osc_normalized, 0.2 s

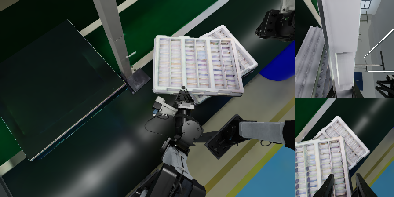R 252 -398 301, 33 -30 -89, -67 -75 0, 38. L 257 -123 146, 79 -60 -9, 6 -6 100, 21. Camera 169 97 733, 22 -14 -96, -54 -84 0

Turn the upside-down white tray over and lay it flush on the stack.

[0.000, 0.000, 0.000, 0.000, 0.000, 0.000, 0.18, 0.000, 0.003, 0.005, -0.007, 0.000, 0.002, 1.00]
